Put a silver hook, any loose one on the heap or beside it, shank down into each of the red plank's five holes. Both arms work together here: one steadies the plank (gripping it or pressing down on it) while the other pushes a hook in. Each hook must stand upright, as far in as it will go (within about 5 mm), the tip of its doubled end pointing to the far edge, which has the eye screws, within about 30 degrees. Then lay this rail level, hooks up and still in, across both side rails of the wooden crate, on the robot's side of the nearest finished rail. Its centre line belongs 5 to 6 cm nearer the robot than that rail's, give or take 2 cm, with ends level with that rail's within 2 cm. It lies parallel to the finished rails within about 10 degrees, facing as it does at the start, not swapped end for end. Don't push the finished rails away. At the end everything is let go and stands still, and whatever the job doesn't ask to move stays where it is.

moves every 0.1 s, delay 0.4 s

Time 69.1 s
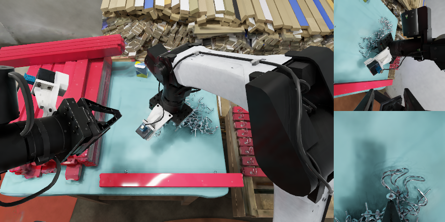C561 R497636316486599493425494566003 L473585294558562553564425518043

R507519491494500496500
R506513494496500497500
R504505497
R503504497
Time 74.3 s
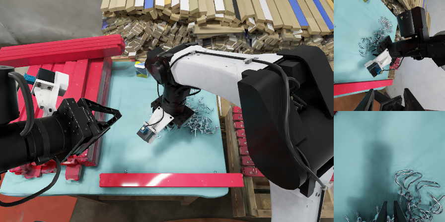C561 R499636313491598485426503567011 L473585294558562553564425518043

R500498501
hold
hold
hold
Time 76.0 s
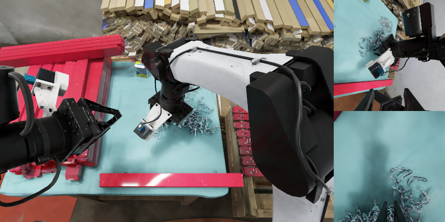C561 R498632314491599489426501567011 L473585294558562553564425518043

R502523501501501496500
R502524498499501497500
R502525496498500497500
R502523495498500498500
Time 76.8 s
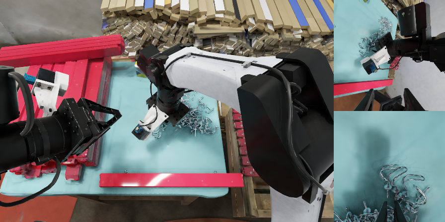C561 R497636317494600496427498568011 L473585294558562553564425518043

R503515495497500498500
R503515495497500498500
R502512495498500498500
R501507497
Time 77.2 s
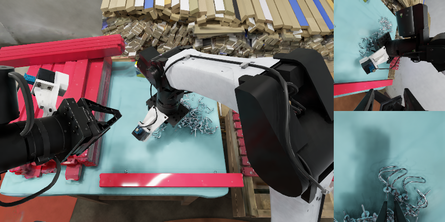C561 R497637317494600497427497568011 L473585294558562553564425518043

R500504499
hold
hold
hold
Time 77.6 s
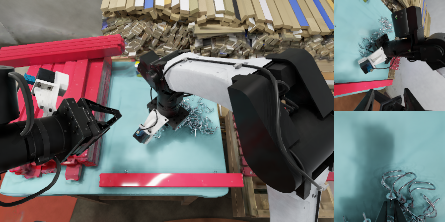C561 R497640316496600495427500568011 L473585294558562553564425518043

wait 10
R500500500500500500489
R500500500500500500489
hold
hold
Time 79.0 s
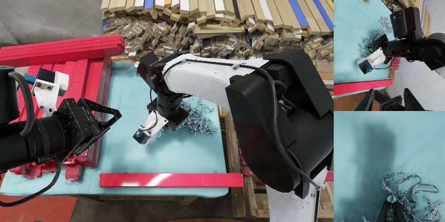C561 R497641316496600495427500568011 L473585294558562553564425518043

hold
hold
hold
hold
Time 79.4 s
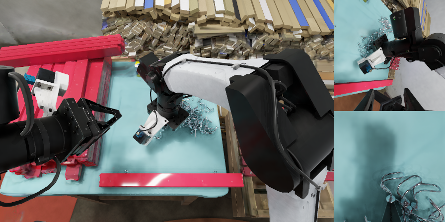C561 R497641316496600495427501568001 L473585294558562553564425518043

R499499500
R499498500
R499495498
R500493497
R500491496
R500490495
R500490495
R500490495
R500490495
R500490495
R500490495
R500491498
R501492499
R501494500
R501497500
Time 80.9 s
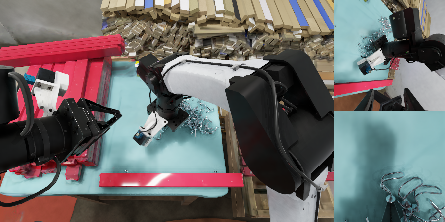C561 R497640314496600494426501568001 L473585294558562553564425518043

hold
hold
R500499502
R500499502
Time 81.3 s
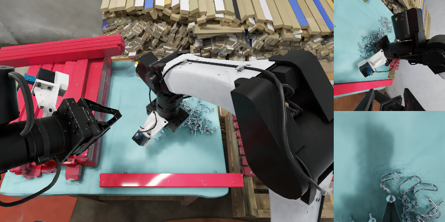C561 R497639314496600495427501568001 L473585294558562553564425518043

R500499502
R499499502
R499499502
R499499502
R499499502
R499499501
R499495501
R499490501
R500479496498502505500
R502470490496503509500
R504461477490507519500
R508459466485511527500
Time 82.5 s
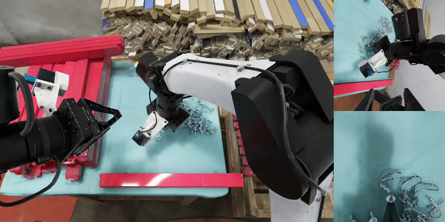C561 R497638314496600494427501568001 L473585294558562553564425518043

R510461454479514534500
R507461448477514538500
R500461449477514540500 L502500498499500501500
R497460451477513541500 L504501496498500502500
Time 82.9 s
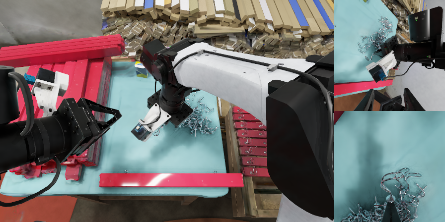C561 R499625311480598492431492572001 L473585294558562553564425518043

R494467461480510535500 L516504487496500506494
R493474470484507528500 L526507479493498510494
R492485481489504518500 L537510471495496513492
R494493488492502511500 L537511472498490514495
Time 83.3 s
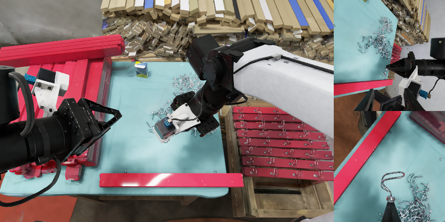C561 R504613297445582481448485584001 L474585294559562552564425517043

R495498493494501507500 L527512485502485511500
R497501495494501504500 L516511501505480508500
R499503495495501503500 L503508517505479504500
R499504495495501503500 L499504519505483502500
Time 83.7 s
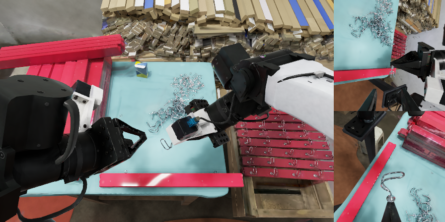C561 R503606291429567477456483588001 L490589280558571539574434511033

R500504496496501502500 L495502516504488500500
R499503498497500501500 L495500511504492500500
R499502500 L495501508503494500500
R500502501 L496500506502496501500
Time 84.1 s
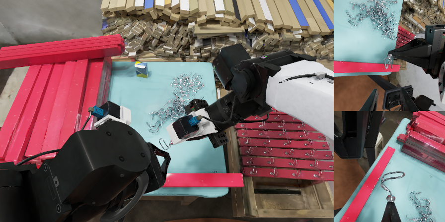C561 R503605290427564476457484589001 L496593278547575545578440518033

R500503501 L496500506502496501500
R500502501 L496500505502497501500
L497500504501497501500
L498501503
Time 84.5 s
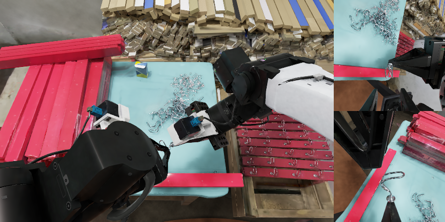C561 R502605289426562475458485589001 L495593280546574548577439520033

L498501502
hold
hold
hold
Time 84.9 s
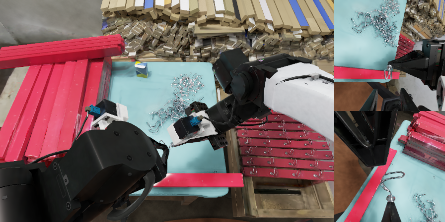C561 R502606289426562475458486590001 L495593281545574551577439521033

hold
hold
hold
L501502501500500499500
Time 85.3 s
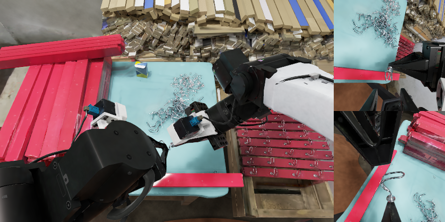C561 R502606289426562474458487590001 L494593281544574551577439522033

L503503503500499499500
L505507506500498498500
L508508508501497498500
L509509510501498498500
L509506510501498497500
L509504510501499497500
L509504508501500497500
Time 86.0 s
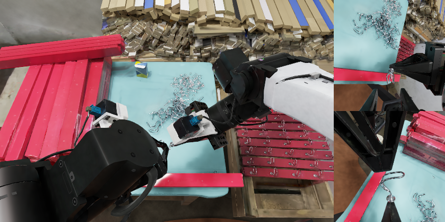C561 R502606289426562475458486590001 L495595283543574551576440523033

L508503505
L507503503
L506500501501501498493
L505500500500502498493
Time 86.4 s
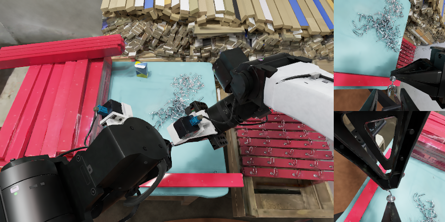C561 R502606289426562475458486590001 L497598286542574553575439525033

L504499499
L504500499
L504500498
L504500498
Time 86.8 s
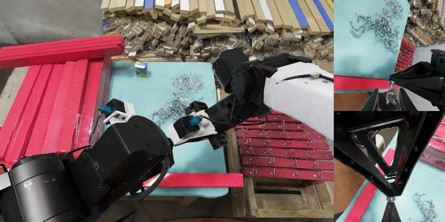C561 R502606289426562475458486589001 L497599287542573553575438525027

L503500498500502499474
L502500498500501500474
L502500499500501500490
L501500499500501500490
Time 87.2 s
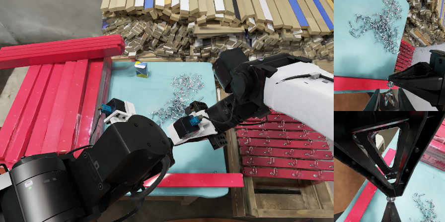C561 R502606289426562475458486589001 L498599287543573553574438525027

L501500500500501500490
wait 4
R500500500500500500520
R500500500500500500520
R500500500500500500514
hold
L498499501
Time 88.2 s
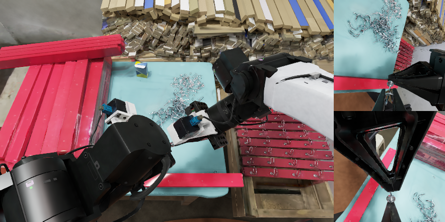C561 R502606289426563475458486589006 L498599287544573552574438524011

L498499501
R501499500 L498499500
R502498500
R508494502 L498499500
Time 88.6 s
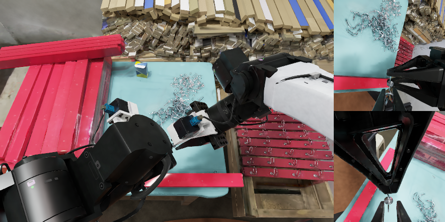C561 R502606289426563475457486589019 L499599286545573552575438523011

R513491503500501500500 L498499501
R523497498500506500496 L496496498500499501490
R530506491499510500500 L494494496499500503490
R537523478499517500489 L493497492496504511490
R539534470500522501491 L494500489492509518490
R539543469501526501489 L497515485488515528490
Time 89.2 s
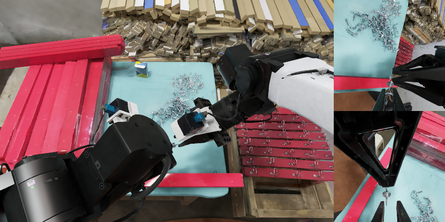C561 R506604292426563477460485590018 L499599286544573552575438523011

R537546475503528501495 L497532480483521536490
R529545484504524501500 L496547475481524540490
R521544489504519501500 L494552474480524540490
R509539497504511501500 L493547475484520532490
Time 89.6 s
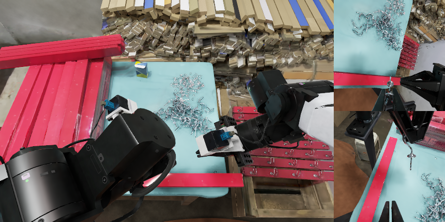C561 R519614282422563491481490598000 L498598285537581546583449523011

R502536502505506500500 L494539479487516524490
R498528506505503500500 L496526483492510514490
R498521508505502500500 L498518487495506508490
R498513507505501500500 L498511490497503504490
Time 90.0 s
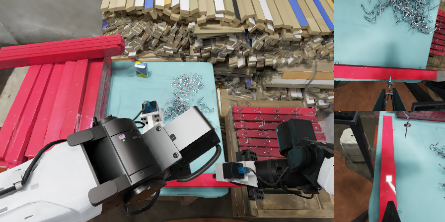C561 R528629275422563509504491599000 L499614280509597524599489510011

R498508504504501501500 L497510492497502503490
R499508500 L496509494497501503490
R500508497 L496507494497501503490
R501508496 L496506494497501503490
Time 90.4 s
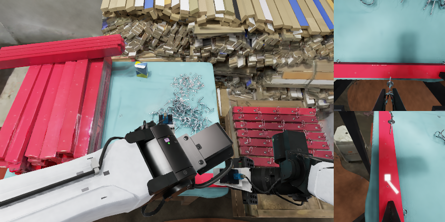C561 R527635276422561512506488599000 L499620277501598519600498502011

R501508495 L495506494497501504490
R501508495499500497500 L495506494497501504490
R501508495498500497500 L495506494497501503490
R501507495498500497500 L495504495498501503490
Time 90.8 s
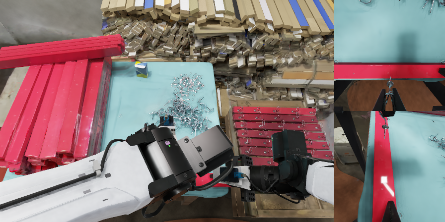C561 R527635278421560514507486599000 L499621277502598519600498502011

R501507495498500497500 L496502496
R502507494498500497500 L498500498
R502507494497500496500
R502507494497500496500
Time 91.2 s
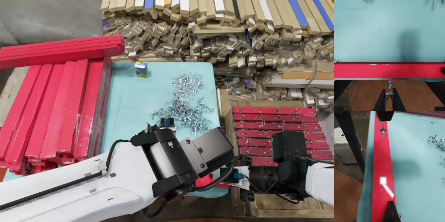C561 R527635278420558515507484599000 L499622275500598517600500501011

R502507494497500496500
R503507494498499496500
R503507494498499496500
R503507494498499496500 L501500501
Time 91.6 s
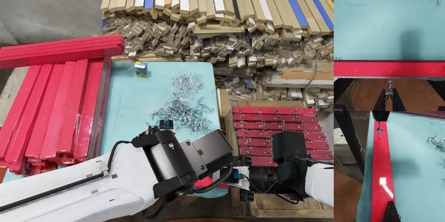C561 R526635278420558516508484598000 L498623275499599517600501501011

R502507494498499496500 L501501501
R502506494498499496500 L501504502
R502506494498499496500 L502506502
R503506494497500496500 L502508503
R503506494497500497500 L502509503
R503506494497500497500 L502507503
R503506494497500497500 L502506503
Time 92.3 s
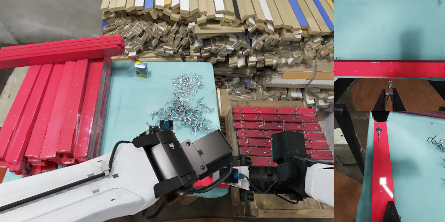C561 R526635278420558515507484598000 L498623275498599516600502501011

R503506494497500497500 L502504502
R503506494497500497500 L502504502
R503506494497500497500 L501503502
R503506494497500497500 L501503502
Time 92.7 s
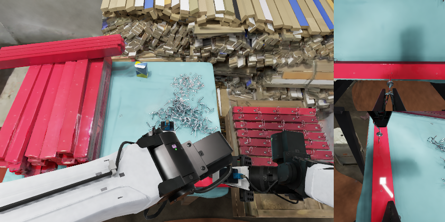C561 R526635278420558515507484598000 L498625275498599516600502501011

R503506494497500497500 L501504502
R503506494497500497500 L500504501
R503506494497500497500 L500504501
R503506494497500497500 L500503502
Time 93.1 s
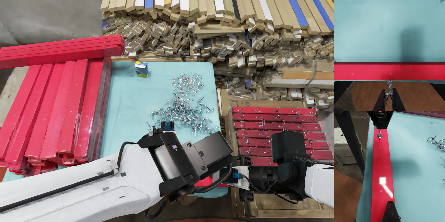C561 R526635278420558515507484598000 L498625275498599516600502500011

R503506494497500497500 L501502502
R503506494497500497500 L501502502
R503506494497500497500 L500503502
R503506494497500497500 L500503502
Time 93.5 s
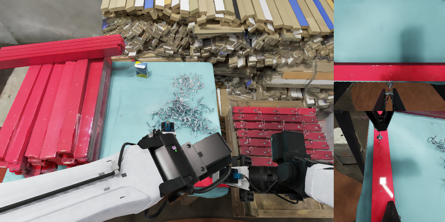C561 R526635278420558515507484598000 L498626275498599516600502500011

R503506494497500497500 L500503502
R503506494497500497500 L500502502
R503506494497500497500 L500503502
R503506494497500497500 L500504502
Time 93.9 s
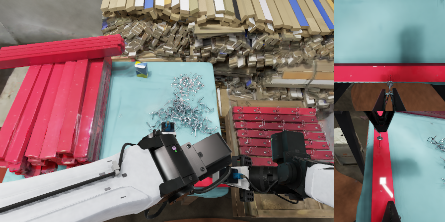C561 R526635278420558515507484598000 L498627275499599517600502500011

R503506494497500497500 L500505502
R503506494497500497500 L500506502
R503506494497500497500 L499506502
R503506494497500497500 L498507501
R503506494497500497500 L498506501
R503506494497500497500 L498506501
R503506494497500497500 L498506501
R503506494497500497500 L498506501
R503506494497500497500 L498506501
R503506494497500497500 L498506501
R503506494497500497500 L498506501
R503506494497500497500 L498506501
R503506494497500497500 L498506501
R503506494497500497500 L498506501
R503506494497500497500 L498506501
R503506494497500497500 L498506501
R503506494497500497500 L498506501
R503506494497500497500 L498505501
R503506494497500497500 L498503501
R503506494497500497500 L498498501
R503506494497500497500 L499494501
R503506494497500497500 L501488500
R503506494497500497500 L502482498
R503506494497500497500 L504479495
R503506494497500497500 L505478493
R503506494497500497500 L503485495
R503506494497500497500 L500491498
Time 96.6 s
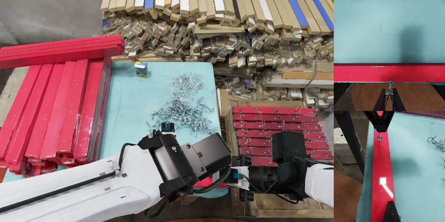C561 R526635278420558515507484598000 L498626275498599516600502500011

R503506494497500497500 L499496502
R503506494497500497500 L499499504
R503506494497500497500 L499500503
R503506494497500497500 L499500503
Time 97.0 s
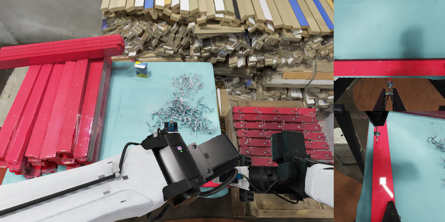C561 R526635278420558515507484598000 L499623274497599516600503499011

R503506494497500497500 L500498503
R503506494497500497500 L500497502
R503506494497500497500 L500497502
R503506494497500497500 L500497502
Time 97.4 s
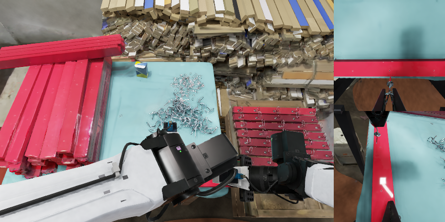C561 R526635278420558515507484598000 L499624274497599516600503499011

R503506494497500497500 L500496502
R503506494497500497500 L500496501
R503506494497500497500 L500497501
R503506494497500497500
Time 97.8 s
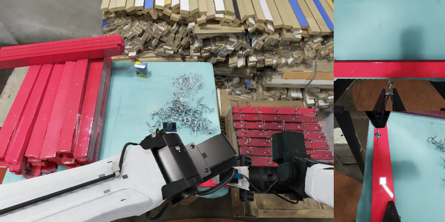C561 R526635278420558515507484598000 L499624274498599516600502500011

R503506494497500497500
R503506494497500497500
R503506494497500497500
R503506494497500497500
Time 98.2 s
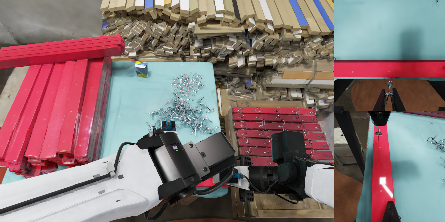C561 R526635278420558515507484598000 L499624275499599517600501500011

R503506494497500497500
R503506494497500497500
R503506494497500497500 L500501500
R503506494497500497500 L500503501
R503506494497500497500 L499505502
R503506494497500497500 L499505502
R503506494497500497500 L500506502
R503506494497500497500 L501504502
R503506494497500497500 L501504502
R503506494497500497500 L501503501
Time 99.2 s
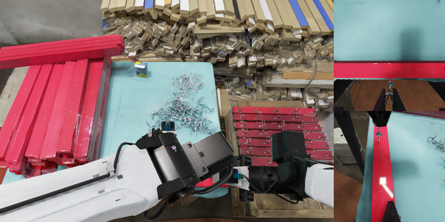C561 R526635278420558515507484598000 L498625275499599517600501501011

R503506494497500497500 L500503501
R503506494497500497500 L500503501
R503506494497500497500 L500504500
R503506494497500497500 L500504500
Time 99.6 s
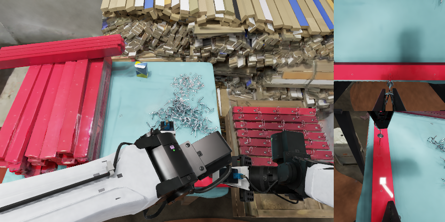C561 R526635278420558515507484598000 L498625275499599517600500501011

R503506494497500497500 L500505500
R503506494497500497500 L500504500
R503506494497500497500 L500505500
R503506494497500497500 L499505500
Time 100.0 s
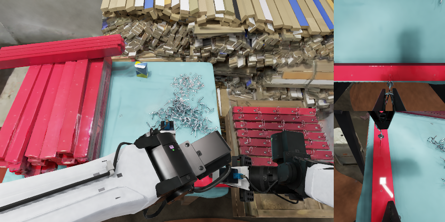C561 R526635278420558515507484598000 L499625275500599517600500501011

R503506494497500497500 L499505500
R503506494497500497500 L499504500
R503506494497500497500 L499504501
R503506494497500497500 L499504501
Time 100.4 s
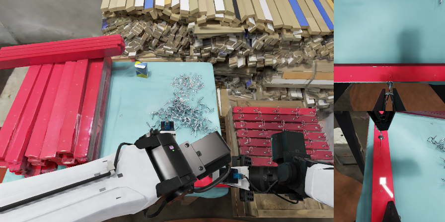C561 R526635278420558515507484598000 L499626275500598517600500501011

R503506494497500497500 L499505500
R503506494497500497500 L500505500
R503506494497500497500 L500504500
R503506494497500497500 L500504500
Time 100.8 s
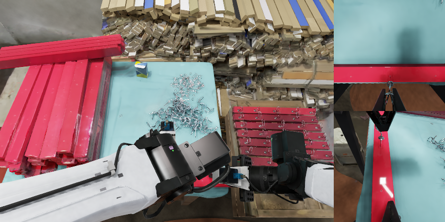C561 R526635278420558515507484598000 L498626276500599517600500501011

R503506494497500497500 L500504500
R503506494497500497500 L500503500
R503506494497500497500
R503506494497500497500
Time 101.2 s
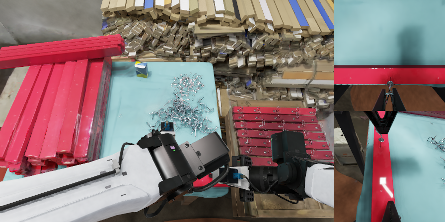C561 R526635278420558515507484598000 L498628276499599517600501501011

R503506494497500497500
R503506494497500497500
R503506494497500497500
R503506494497500497500
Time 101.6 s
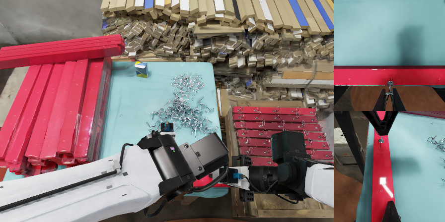C561 R526635278420558515507484598000 L498628276499599517600501500011

R503506494497500497500
R503506494497500497500
R503506494497500497500
R503506494497500497500
R503506494497500497500
R503506494497500497500
R503506494497500497500
R503506494497500497500
R503506494497500497500 L500501499
R503506494497500497500 L500502500
R503506494497500497500 L500505500
R503506494497500497500 L501507500
R503506494497500497500 L501507500
R503506494497500497500 L500506500
R504505494496501497500 L500503500
R506503494495502497500
R512496492491504498500 L500501500
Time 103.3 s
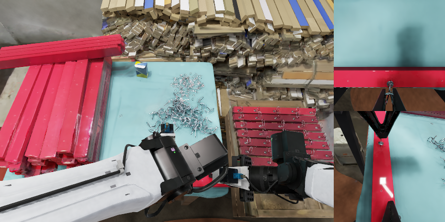C561 R526635278420558515507484598000 L498630276499599517600501500011

R518489491487507499500 L500500500
R522477491484509500500 L500498499500500500524
R520465492484510502500 L500496499500500500524
R514455498485511505500 L500488498500500500519
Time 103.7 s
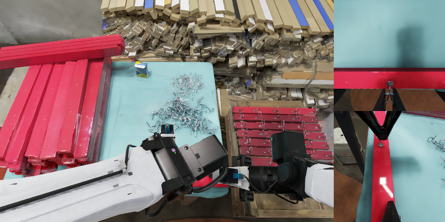C561 R527635278421559515508485599000 L498631276499599517600501500011

R508450504486512507500 L500480496
R504448519481518506515 L503467498
R503446533477525505515 L508455503502500498500
R505443549472533503526 L517452516506501497495
